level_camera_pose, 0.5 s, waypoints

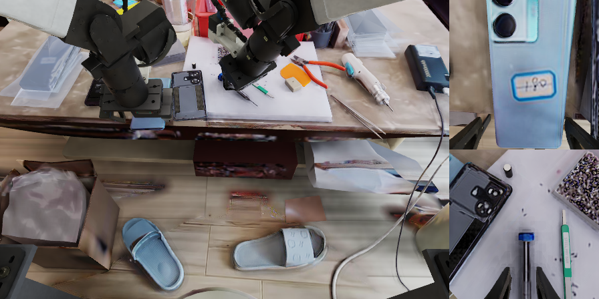R 17 378 466, -34 85 40, 76 0 65, 28. L -165 404 387, -2 96 28, 100 1 2, 89. Camera 417, 0 80 60, 100 0 0
R504595367466585540576500565028 L459601347498596528600501502089

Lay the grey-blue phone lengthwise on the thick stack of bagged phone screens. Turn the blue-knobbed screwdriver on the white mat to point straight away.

R506597366467586539576500565023 L459601347500596527600500501085
